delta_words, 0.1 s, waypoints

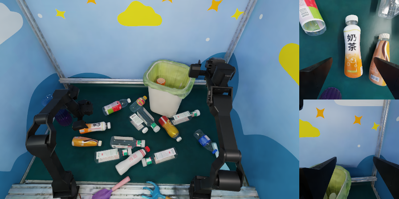R 278 430 595, 9 1 100, 100 0 -9, 79. L -358 783 501, 24 97 4, 14 1 -99, 86. Camera 889, 1 76 65, 100 -1 0

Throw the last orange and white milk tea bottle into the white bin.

R right 0 tipaway 0 open 1 L left 2 down 37 away 1 tipaway 0 open 1
